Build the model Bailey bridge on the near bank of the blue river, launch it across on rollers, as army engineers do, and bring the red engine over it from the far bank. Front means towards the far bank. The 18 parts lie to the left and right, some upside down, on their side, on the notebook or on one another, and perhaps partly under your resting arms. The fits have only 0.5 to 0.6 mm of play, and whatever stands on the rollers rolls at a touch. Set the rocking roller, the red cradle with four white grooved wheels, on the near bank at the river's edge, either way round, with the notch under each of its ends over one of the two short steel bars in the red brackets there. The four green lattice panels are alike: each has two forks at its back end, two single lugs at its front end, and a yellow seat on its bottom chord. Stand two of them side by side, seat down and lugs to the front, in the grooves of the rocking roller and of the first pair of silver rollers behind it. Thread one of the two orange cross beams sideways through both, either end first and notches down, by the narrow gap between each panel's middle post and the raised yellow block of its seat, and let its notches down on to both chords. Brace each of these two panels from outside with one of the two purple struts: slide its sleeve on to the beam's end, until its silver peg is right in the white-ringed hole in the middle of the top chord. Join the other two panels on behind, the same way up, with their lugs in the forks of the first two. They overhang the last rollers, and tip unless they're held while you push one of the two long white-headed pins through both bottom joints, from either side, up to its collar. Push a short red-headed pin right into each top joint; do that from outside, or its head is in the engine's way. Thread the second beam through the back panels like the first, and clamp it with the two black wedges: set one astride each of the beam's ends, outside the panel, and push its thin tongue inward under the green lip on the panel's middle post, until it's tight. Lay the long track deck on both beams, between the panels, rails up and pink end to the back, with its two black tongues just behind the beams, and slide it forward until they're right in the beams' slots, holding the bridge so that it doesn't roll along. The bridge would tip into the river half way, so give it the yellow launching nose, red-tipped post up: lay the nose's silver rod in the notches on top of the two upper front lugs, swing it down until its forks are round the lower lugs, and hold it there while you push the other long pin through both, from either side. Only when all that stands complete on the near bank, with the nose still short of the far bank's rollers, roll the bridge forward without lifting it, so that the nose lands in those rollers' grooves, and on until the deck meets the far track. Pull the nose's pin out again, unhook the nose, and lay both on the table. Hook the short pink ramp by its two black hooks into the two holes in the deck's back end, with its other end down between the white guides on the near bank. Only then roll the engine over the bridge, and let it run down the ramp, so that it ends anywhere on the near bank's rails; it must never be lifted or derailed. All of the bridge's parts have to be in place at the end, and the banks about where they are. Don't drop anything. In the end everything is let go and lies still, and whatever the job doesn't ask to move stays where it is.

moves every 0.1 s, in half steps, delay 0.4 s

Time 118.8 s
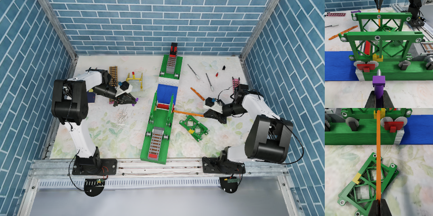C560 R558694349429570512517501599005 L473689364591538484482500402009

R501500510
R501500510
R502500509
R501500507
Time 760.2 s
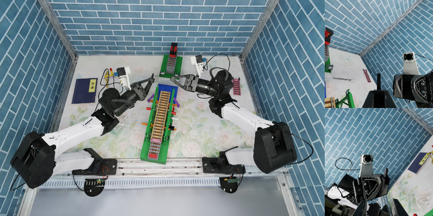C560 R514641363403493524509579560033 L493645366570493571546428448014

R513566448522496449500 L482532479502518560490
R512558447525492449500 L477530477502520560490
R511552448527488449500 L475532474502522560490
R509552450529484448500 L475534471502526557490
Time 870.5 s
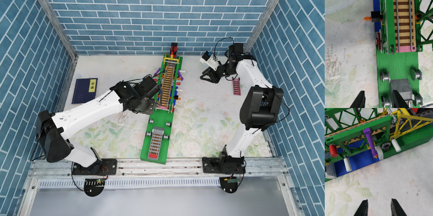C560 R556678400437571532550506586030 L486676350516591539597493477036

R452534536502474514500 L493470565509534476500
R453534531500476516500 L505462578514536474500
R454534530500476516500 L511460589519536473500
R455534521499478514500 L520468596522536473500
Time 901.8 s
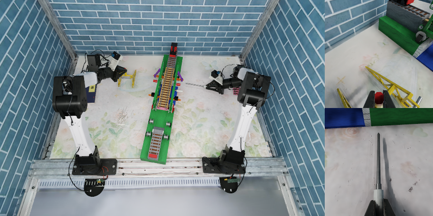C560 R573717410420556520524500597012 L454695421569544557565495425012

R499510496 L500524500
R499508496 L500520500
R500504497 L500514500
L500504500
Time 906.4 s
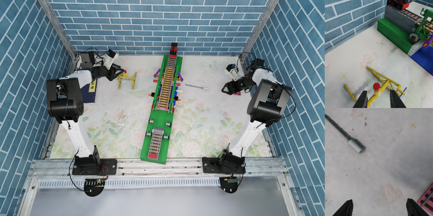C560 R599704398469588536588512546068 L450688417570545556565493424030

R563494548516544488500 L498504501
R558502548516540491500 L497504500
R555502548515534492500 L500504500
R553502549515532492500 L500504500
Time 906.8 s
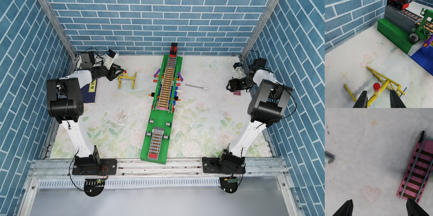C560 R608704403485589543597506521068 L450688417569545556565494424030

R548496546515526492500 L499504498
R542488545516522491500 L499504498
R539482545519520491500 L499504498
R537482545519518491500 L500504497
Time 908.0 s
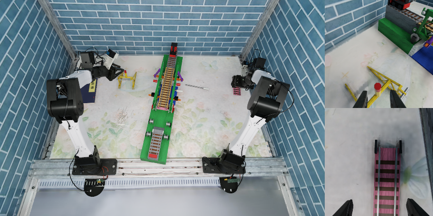C560 R620710411502588547600502491068 L449688418569545557566494425030

R521480527513504494500
R521480527513504494500
R518482524513504494500
R513486518509504495500
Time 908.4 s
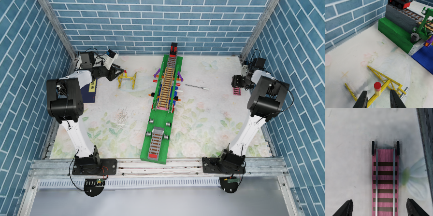C560 R620711412503588548599502489068 L449688417569545557566494425030

R506492510506502498500
R504496505
hold
hold
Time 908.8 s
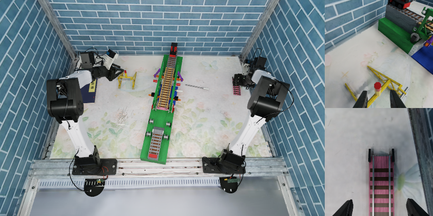C560 R622709414506586551599501488068 L449688417569545557566494425030

hold
hold
R498506504
R497512508502498499500
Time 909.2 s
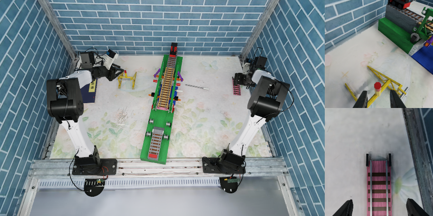C560 R623708415507585553599500487068 L449688417569545557566494425030

R495524512
R495534512
R494530508
R494530505
R493528504
R493528504
R492532499
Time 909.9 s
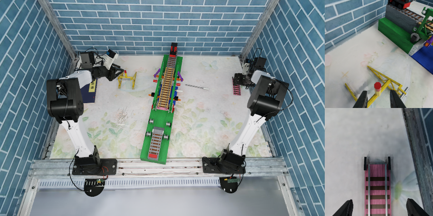C560 R624711417507584554599500487068 L449688417569545557566494425030

R492532497
R492528497
R490528495
R489528494
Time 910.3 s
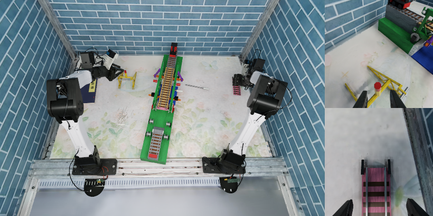C560 R625714419508583555599499486068 L449688417569545557566494425030

R489528491494498502500
R488526489494498502500
R488522489494498502500
R486518491
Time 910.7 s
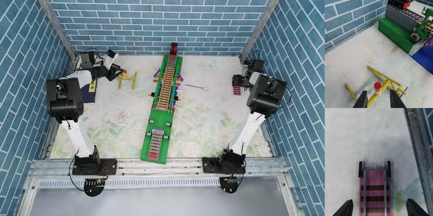C560 R625716419508583555599499486068 L449688417569545557566494425030

R488516492
R488516492
R488516492
R489514491
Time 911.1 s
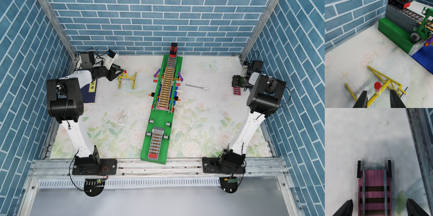C560 R625717419508583554599499486068 L449688417569545557566494425030

R489512491
R489510494
R493506498
R496502501
R500500500
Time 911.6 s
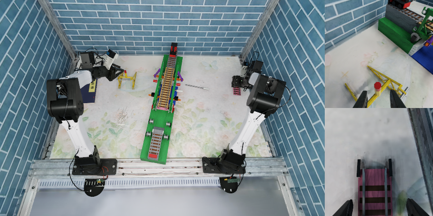C560 R625718419508584554599500486068 L449689417569545557566494425030

hold
hold
R500500500500500500460
R500500500500500500460
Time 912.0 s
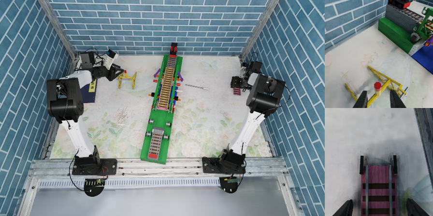C560 R624719418507585553599500487068 L449689417569545557566494425030

R500500500500500500460
R500500500500500500460
R500500500500500500460
R500500500500500500460
hold
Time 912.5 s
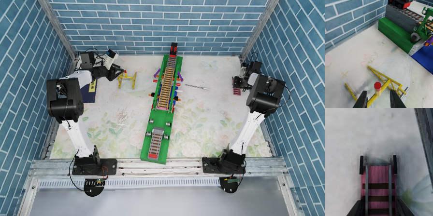C560 R624719418507585553599500487043 L449689417569545557566494425030

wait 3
R499492493497500500490
R499484487496500501490
R497464481494500502490
R496444474493502504490
R482424468491502505490
R471408464490504506490
R458394467494504505490
R448388468495504504490
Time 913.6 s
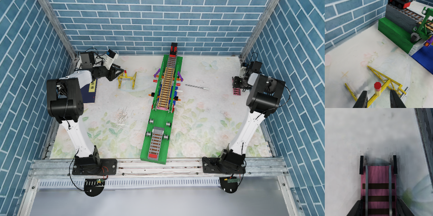C560 R623719418507585552599500487043 L449689417569545557566494425030

R439394463497506503490
R438404456496506501490
R459428462497508500490
R459440453494508500490
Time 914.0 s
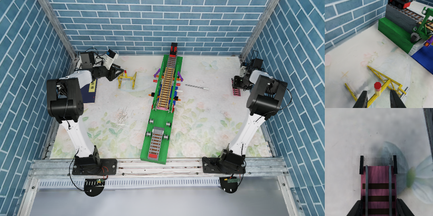C560 R618713412503589545599504486043 L449689417569545557566494425030

R457446447493508501490
R463454455494508500490
R455444454496506498490
R452440451497508497490
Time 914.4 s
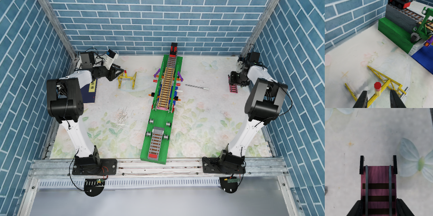C560 R609701408502590544599505486043 L449689417569545557566494425030

R465450457497506497490
R459446453499508498490
R457444450497508497490
R466454455497508497490
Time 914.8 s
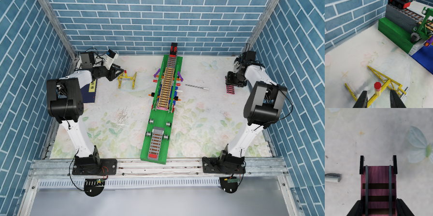C560 R601698403502592539599505484043 L449689417569545557566494425030

R458448452499506496490
R457450447499508496490
R466458452499508496490
R459452451499508496490
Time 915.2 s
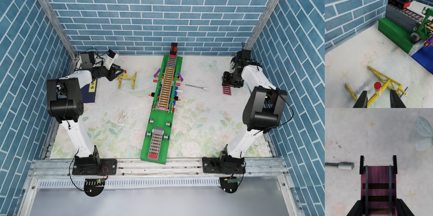C560 R593693397502593537599504484043 L449689417569545557566494425030

R457452447499510496490
R468460454499508496490
R464456449499508496490
R463454445500510494490
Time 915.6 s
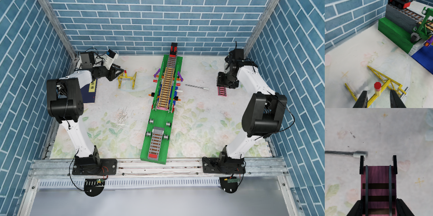C560 R585688392503593536599503484043 L449689417569545557566494425030

R475460453500510494490
R464456449503508495490
R463456445502510493490
R476462454502510493490
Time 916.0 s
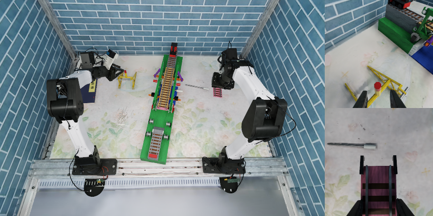C560 R577684387504594534598502483043 L449689417569545557566494425030

R467460450502510493490
R467456450505512493490
R480456459505512493490
R467448457509510495490
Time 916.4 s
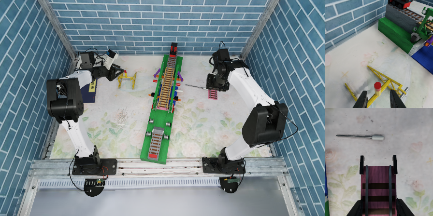C560 R568680381506594534599500483043 L449689417569545557566494425030

R467444457510512494490
R480448467510512494490
R470446463512510495490
R469446458512512495490
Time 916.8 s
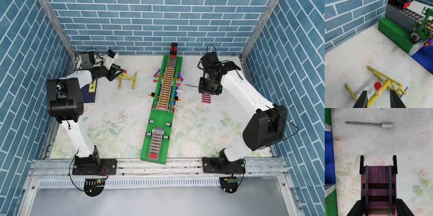C560 R560679375508595531598498483043 L449689417569545557566494425030

R481450466512512495490
R471448461513510497490
R470450460513512494490
R484454469513512494490
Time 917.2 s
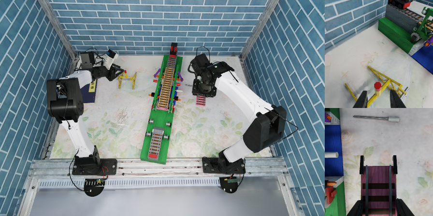C560 R552676369510594532598496482043 L449689417569545557566494425030

R471456464512510495490
R471462464513512494490
R482466473512512492490
R471470467512508492490
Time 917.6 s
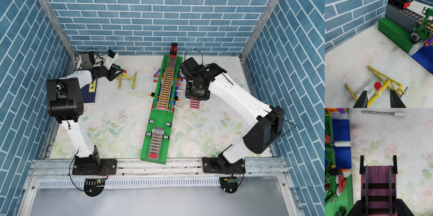C560 R543672363511593535598495482043 L449689417569545557566494425030

R468470467512510492490
R482472476512510492490
R471474473514508495490
R469474471516510494490
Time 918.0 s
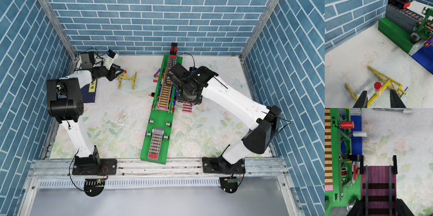C560 R535669357511592538598496482043 L449689417569545557566494425030

R480474480514510495490
R468478475516508497490
R468482472517508495490
R477480483517508495490
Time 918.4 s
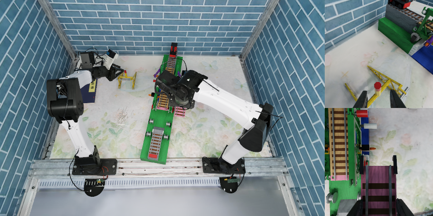C560 R526668352512591540598495481043 L449689417569545557566494425030

R466488479520506499490
R463492482521508500490
R470488489521506500490
R461502486521504503490
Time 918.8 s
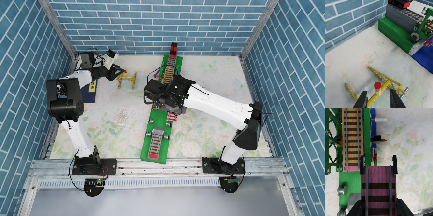C560 R517668346512589544598496482043 L449689417569545557566494425030

R460510490524504506490
R469506495521504506490
R473528497521502503490
R480542501521502503490
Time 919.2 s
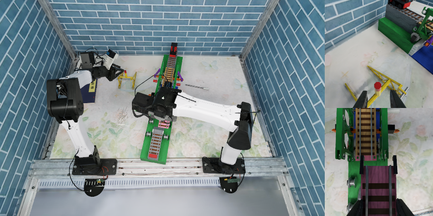C560 R509671341512587548598496482043 L449689417569545557566494425030

R487550506521502500490
R489548509518500500490
R497534521517502501490
R505522527515502502490
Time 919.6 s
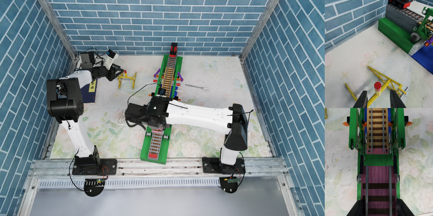C560 R503675337509584553598500483043 L449689417569545557566494425030

R508508533514502501490
R509502537513502499490
R510496542511500498490
R516496542510500496490
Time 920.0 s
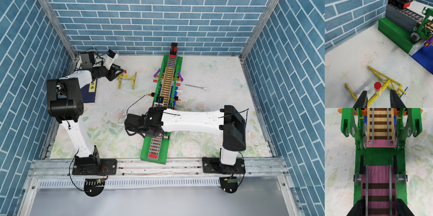C560 R501686337509583556599500483043 L449689417569545557566494425030

R516494534510500494490
R515492529510500494490
R515492529510498494490
R519496531510500494490
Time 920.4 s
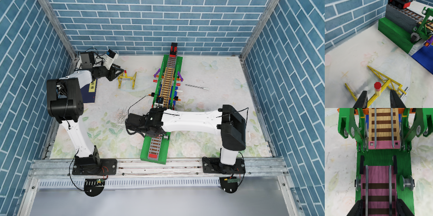C560 R501689339507582557598503483043 L449689417569545557566494425030

R522496531509500492490
R522492528509500492490
R518488524509500492490
R519488518509500492490
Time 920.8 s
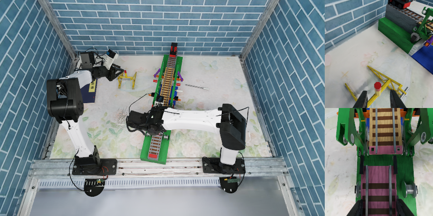C560 R501690342507582557598504483043 L449689417569545557566494425030

R517486517509500492490
R517486517509500492490
R517486517509500492490
R519486515509500492490
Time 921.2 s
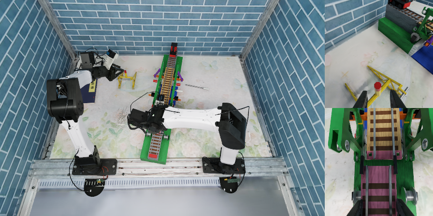C560 R501691344507582557598503483043 L449689417569545557566494425030

R516488512508502493490
R512490508506500495490
R510492502
R507494502
R506494500
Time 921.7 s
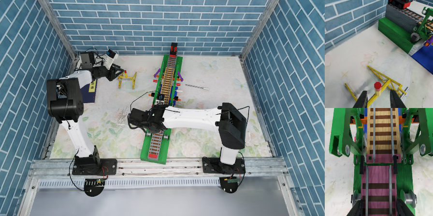C560 R502691345508581559599502483043 L449689417569545557566494425030

R502494499
R500494497
R499494498
R499494498
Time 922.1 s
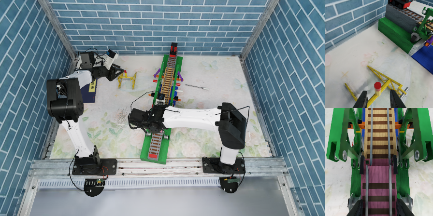C560 R503690346510579560599500483043 L449689417569545557566494425030

R499496498
hold
hold
hold
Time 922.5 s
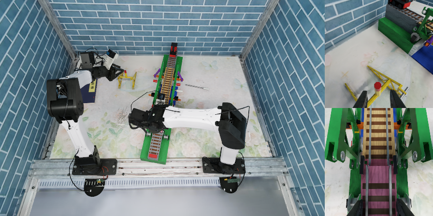C560 R504690346511579560599499483043 L449689417569545557566494425030

hold
R496506498500502503490
R493508498
R493512495
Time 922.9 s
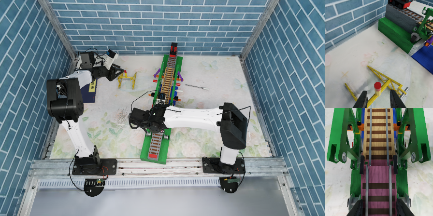C560 R504690346510579561599500483043 L449689417569545557566494425030

R493516495
R493518498
R493516498500500503490
R492514499
R494514500
R492510499
R492508499
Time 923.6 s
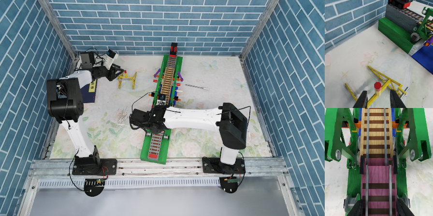C560 R504691345511579560599499483043 L449689417569545557566494425030

R492506499
R492504499
R493506501
R494504500
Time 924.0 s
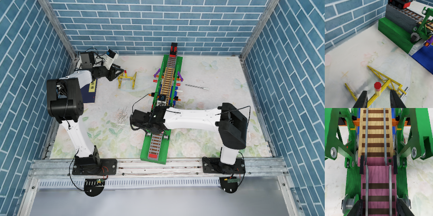C560 R505692345511579560599499483043 L449689417569545557566494425030

R494504500
R496506498
R499504498
R499504498
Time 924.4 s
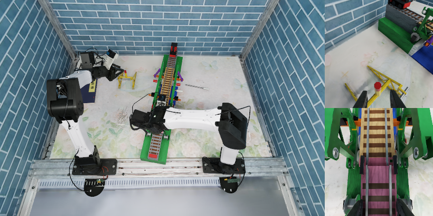C560 R504692346510579561599501483043 L449689417569545557566494425030

R499504498
R499504498
R499504498
R499504498
R499504498
R499504498
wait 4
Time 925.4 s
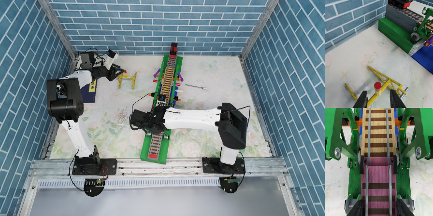C560 R504693346510579561599501483043 L449689417569545557566494425030

R500500500
hold
R500502500499500498490
R500504500
R500504500
R500504500
R500504500499500498490
R500506500
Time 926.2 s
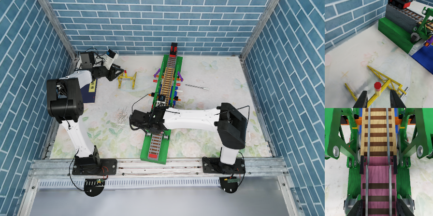C560 R504693345510579560599501483043 L449689417569545557566494425030

R500506500
hold
hold
hold
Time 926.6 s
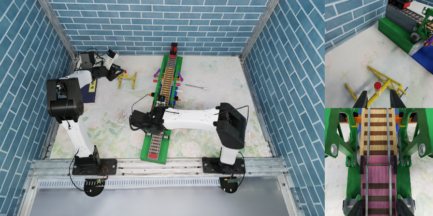C560 R504694345511579560599500483043 L449689417569545557566494425030

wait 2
R501500504
R501500507
R502500509
R501500510
R499498508
R501498510500500503490
R502498511
R503496513
R504496510
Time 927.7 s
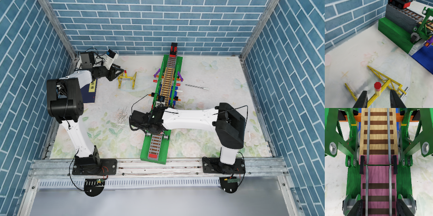C560 R503694345511580560599500483043 L449689417569545557566494425030

R504496507
R505496506
R505496506
R505496506
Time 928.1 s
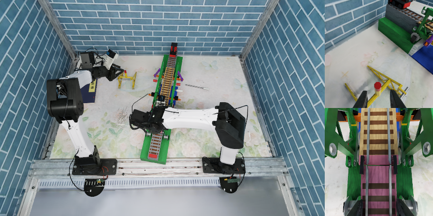C560 R503695346510580559598501482043 L449689417569545557566494425030

R504496505
R503496503
R503494500
R503494500
